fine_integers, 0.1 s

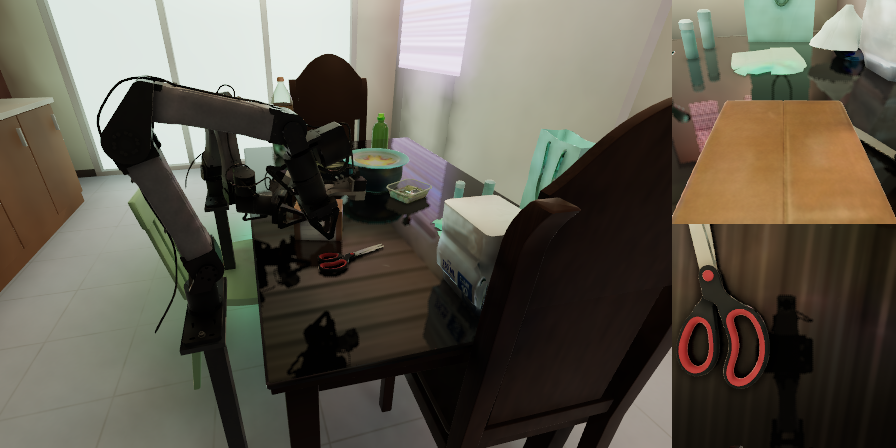R 274 -271 132, 31 4 -95, 10 -99 -1, 28. L 266 -42 78, 95 -30 -9, -30 -95 1, 91. Camera 124 -916 501, 22 85 -47, 97 -26 0
27395,-27119,13185,-30758,-1562,-4866,2766,26637,-4164,7784,21523,-3197,19653,9140

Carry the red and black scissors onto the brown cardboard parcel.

28405,-25710,9197,-30863,-1448,-4829,2680,26546,-4103,11294,21821,-3671,19549,9200
